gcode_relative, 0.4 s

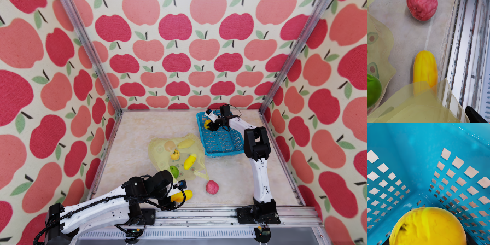R 567 -126 43, 44 52 -73, 76 -65 0, 60. L 78 105 122, 11 -53 -84, -98 -21 0, 81. Camera -115 58 891, 64 0 -77, -1 -100 -1

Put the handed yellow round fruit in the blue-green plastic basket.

T1 G91 G1 X-0.1 Y-0.1 Z0.1 A0.0 B0.1 C0.1 S20.5
T2 G91 G1 X-1.1 Y-0.2 Z-0.9 A-0.1 B-0.2 C-0.3 S80.2
